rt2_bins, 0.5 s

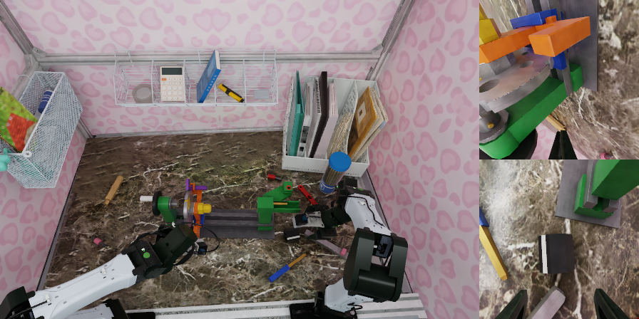R 251 -286 73, 6 54 -84, 99 7 12, 63. L 239 153 125, 69 9 -72, -71 26 -65, 0. Camera -88 -45 979, 57 -3 -82, -5 -100 0

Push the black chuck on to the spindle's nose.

0 128 128 129 128 128 127 79 138 134 94 138 122 84 255
